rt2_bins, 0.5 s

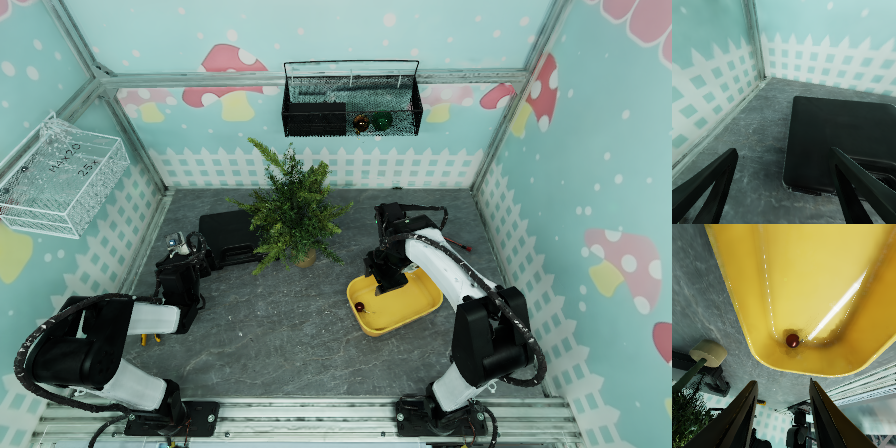R 282 -165 127, 4 29 -96, -91 -40 -16, 49. L 389 343 111, 91 33 -27, 34 -94 0, 91. Camera -124 -66 873, 63 0 -78, 0 -100 0

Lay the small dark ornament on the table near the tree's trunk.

0 125 128 123 133 133 126 121 128 128 128 128 128 128 0
